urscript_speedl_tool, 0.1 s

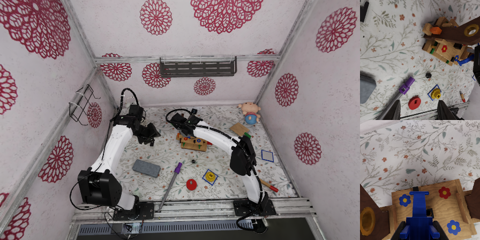R 58 719 537, 19 74 65, 94 6 -35, 27. L -137 667 440, 45 85 27, 79 -52 31, 40. Camera 891, -1 77 64, 100 1 0

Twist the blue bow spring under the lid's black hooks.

speedl(in_tool([-0.014, 0.005, 0.027, -0.09, 0.00, 0.04]), a=5) # right
rq_move(255) # right
speedl(in_tool([0.000, 0.000, 0.000, 0.00, 0.00, 0.00]), a=5) # left
rq_move(150) # left
